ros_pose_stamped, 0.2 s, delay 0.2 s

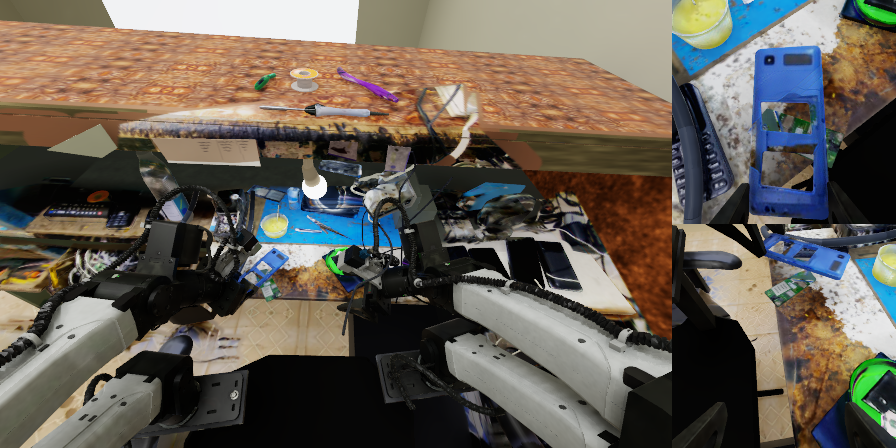R 157 -75 63, 22 79 -57, 96 -27 0, 78. L 193 136 60, 45 -41 -79, -69 -73 -1, 49. Camera -83 1 553, 65 -12 -75, -12 -99 5
right_pose: {position: {x: 0.1571, y: -0.0752, z: 0.0629}, orientation: {x: -0.706, y: -0.533, z: -0.371, w: 0.281}}
right_gripper: {position: 0.0778}
left_pose: {position: {x: 0.1926, y: 0.1357, z: 0.0601}, orientation: {x: 0.880, y: -0.351, z: 0.300, w: 0.112}}
left_gripper: {position: 0.0492}

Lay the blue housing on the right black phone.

right_gripper: {position: 0.0783}
left_pose: {position: {x: 0.1919, y: 0.0991, z: 0.0779}, orientation: {x: 0.729, y: -0.599, z: 0.273, w: 0.189}}
left_gripper: {position: 0.0327}
